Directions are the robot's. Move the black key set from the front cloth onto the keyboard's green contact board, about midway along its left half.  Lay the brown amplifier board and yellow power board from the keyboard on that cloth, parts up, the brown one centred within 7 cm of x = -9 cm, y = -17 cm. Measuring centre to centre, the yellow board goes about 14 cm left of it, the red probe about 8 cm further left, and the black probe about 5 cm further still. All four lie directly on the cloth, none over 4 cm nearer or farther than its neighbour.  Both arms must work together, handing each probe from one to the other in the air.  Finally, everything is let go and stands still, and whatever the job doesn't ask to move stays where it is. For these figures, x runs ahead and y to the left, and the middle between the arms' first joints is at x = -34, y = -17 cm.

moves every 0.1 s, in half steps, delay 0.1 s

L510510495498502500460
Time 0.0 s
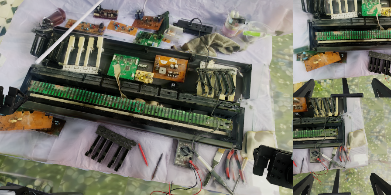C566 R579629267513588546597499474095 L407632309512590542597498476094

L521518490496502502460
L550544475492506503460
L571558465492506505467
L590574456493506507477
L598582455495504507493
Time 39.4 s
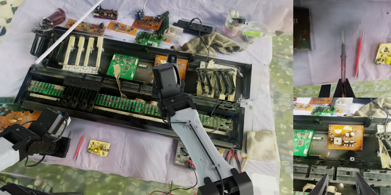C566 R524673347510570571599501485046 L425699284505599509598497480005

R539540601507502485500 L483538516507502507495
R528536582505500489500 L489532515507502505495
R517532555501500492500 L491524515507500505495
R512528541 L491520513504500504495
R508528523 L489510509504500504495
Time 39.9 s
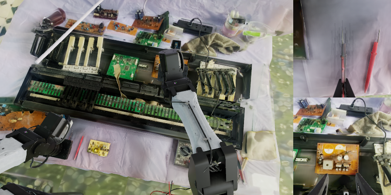C566 R529677362515566574599497483046 L424705285504599511598498479005

R507528513496500496500 L489504507
R509530507496500496500 L488502505
R509530507496500496500 L488500503
R509532507496500496500 L488500501501500506495
R509530507496500496500 L488500499501500506495
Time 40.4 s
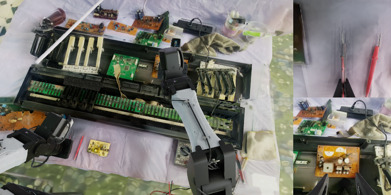C566 R529677363515566574599496484046 L424706286504599512598498479005

R507526507 L492500499
R505516506 L494500497
L496500496
R500492502 L496500496
R498492502 L498500496
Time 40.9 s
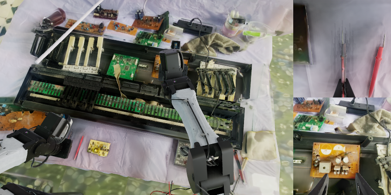C566 R530681363516567572599494484046 L423706286502599513598500479005

R500494500
R500496500
R500496500
hold
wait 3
L502500502500500500519
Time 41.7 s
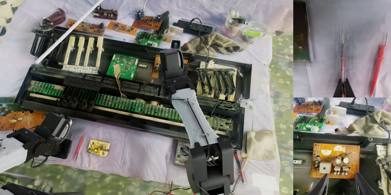C566 R530681363516567572599494484046 L423706285502599512598501479005

L502500500500500500519
L502500502500500500515
hold
hold
hold
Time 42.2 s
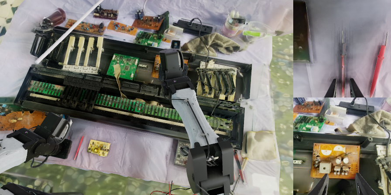C566 R530681363516567572599494484046 L423706285502599512598501479023

R501504506 L500486500
R503510510498500500500 L500472498
R506528524496502500500 L500432496
R509550535492502503500 L504392500
R513578533488502501500 L502368498
R516596523482500500500 L497366486
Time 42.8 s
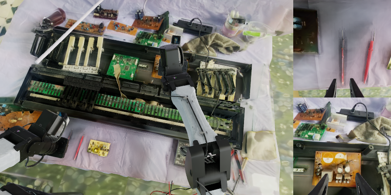C566 R531681370516564575598496482046 L424693287504599516598500479023

R511590511482500500500 L489402473492498503500
R505572508486498501500 L489432469488498505500
R500554504490496503500 L489468473488498505500
R498544502492496503500 L494482482492500503500
R498536500492496503500 L497488492
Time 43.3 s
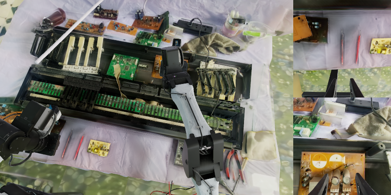C566 R533691373517568572598494481046 L422680284502599512598501479023

R498532500494496503500 L502488498
R496530498492496503500 L504488504
R496530496492496503500 L507488505
R496530496492496503500 L507488505
R497532494492496501500 L504492504
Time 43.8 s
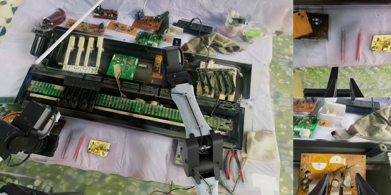C566 R533691373517567572598495481046 L422679283501599511598501479023

R497530494492498501500 L502496502
R499522494494498501500
R500510496
hold
R500496500
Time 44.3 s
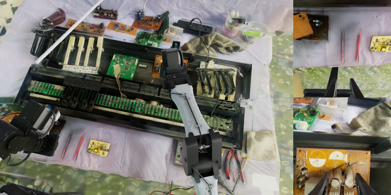C566 R532695372515570570598495483046 L422679284502599512598501479023

R500496500
R500496500
R500496500
R500496500
R500496500
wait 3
R500496500500500500460
R500496500500500500460
R500496500500500500467
R500496500500500500467
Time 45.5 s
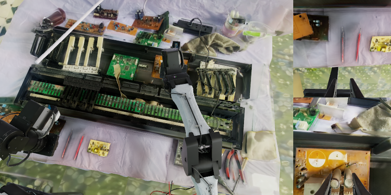C566 R532695372516570570598495483034 L422679284502599512598501479023

R500496500500500500467
R500480500502500500490
R500464502
R500436502504500500490
R501408506508500499490
R501402508512500499490
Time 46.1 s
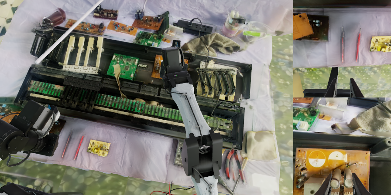C566 R532691372516571569598494483034 L422679284502599512598501479023

R500408504512500499490
R499414494510502499490
R499404488512502499490
R494376482518502498490
R492354477524502498490
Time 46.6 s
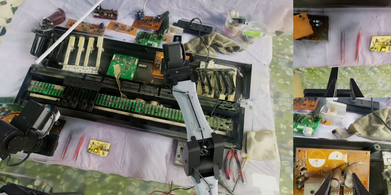C566 R533685371516571568598494484034 L422679284502599512598501479023

R486356461526502498490
R474368452528502499490
R460396435526500500490
R453414430526500502490
R450428414526502502490
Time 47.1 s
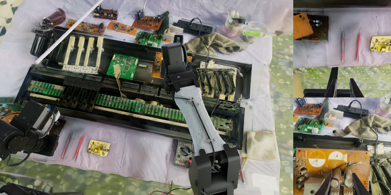C566 R530671358517569570598491485034 L422679284502599512598501479023

R449428406526504504490
R444428389529506505490
R437428379531508507490
R434436367531508509490
R431448364529508511490
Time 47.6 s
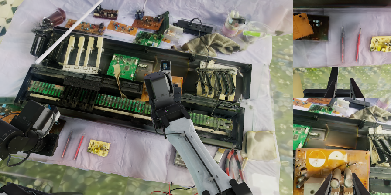C566 R519669332516568572599489488034 L422679284502599512598501479023

R433458361529510511490
R437466361527512512490
R439472361525514512490
R445478358523514512490
R456510367517516511490
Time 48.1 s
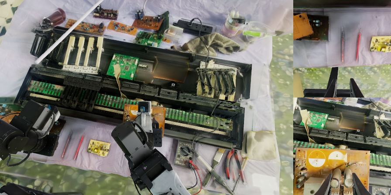C566 R502668300511562578599492492034 L422679284502599512598501479023

R468544374511518509490
R492576416503520508490
R509594449499520506490
R516592480499518506490
R511584493499516506490
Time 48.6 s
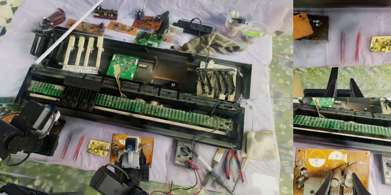C566 R494680279511564576599494491034 L422679284502599512598501479023

R502562500501512508490
R496546502503508510490
R496538502501506510490
R498536500501504508490
R498532502499504506490
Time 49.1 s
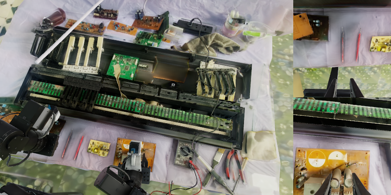C566 R495692278513567573599494487034 L422679284502599512598501479023

R502528502499506506490
R504518502500506504490
R504512502502506504490
R504508500
R506508499
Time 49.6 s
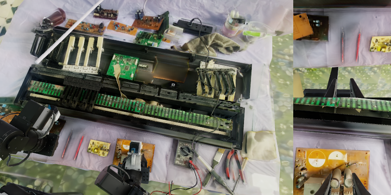C566 R494695278513568572599496487034 L422679284502599512598501479023

R506508499
R506508499
R506506499
R506504499
R506504499
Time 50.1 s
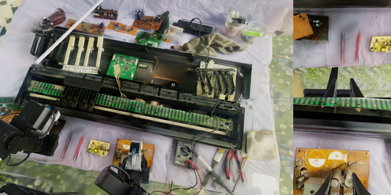C566 R494696278512568572599497485034 L422679284502599512598501479023

R506504499
R504504498
R504506498
R504506498
R504506498
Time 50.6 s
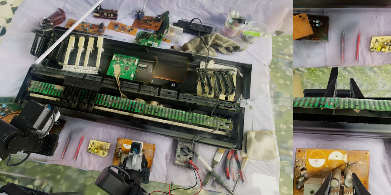C566 R495696278513567573599498484034 L422679284502599512598501479023

R502506498
R502506498
R502504498
R502504496
R504504496
R502504496498498498514
R502504496498498498514
R502504496498498498513
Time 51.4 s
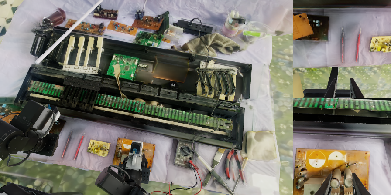C566 R495696278514567573599497484040 L422679284502599512598501479023

R496494500
R490488505
R492488505
R492468497
R491448491
R488402473
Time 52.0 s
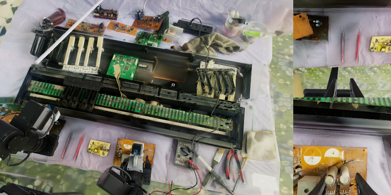C566 R497697277515568571599494484046 L422679284502599512598501479023

R482362459505500506500
R486366459
R503394464
R520448476499506492500
R523478486499506488500
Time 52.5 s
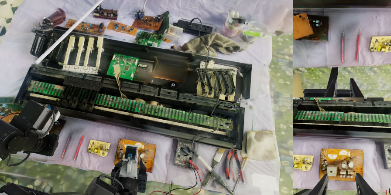C566 R492677271509568573599501486046 L422679284502599512598501479023

R516486495503504492500
R506480499506504497500
R500478504508502499500
R498478504508502501500
R499480506508502501500
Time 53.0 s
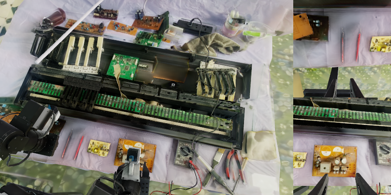C566 R494677269514569571599496485046 L422679284502599512598501479023

R498484504
R500488502
R500492502
R500496500
hold
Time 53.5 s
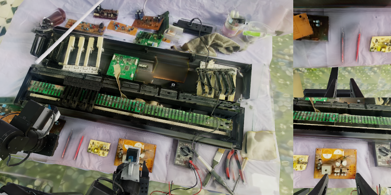C566 R494675270514567573599497484046 L422679284502599512598501479023

hold
hold
hold
hold
hold
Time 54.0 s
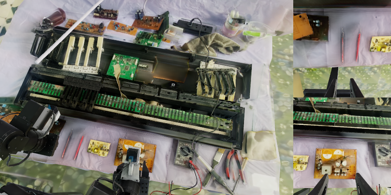C566 R494675270514567573599497484046 L422679284502599512598501479023

hold
hold
hold
hold
hold
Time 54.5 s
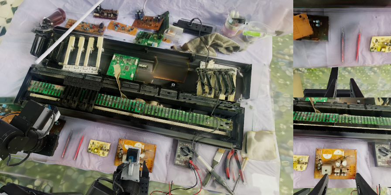C566 R494675270514567573599497484046 L422679284502599512598501479023

hold
hold
hold
hold
hold
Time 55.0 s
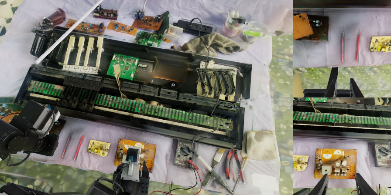C566 R494675270514567573599497484046 L422679284502599512598501479023

done
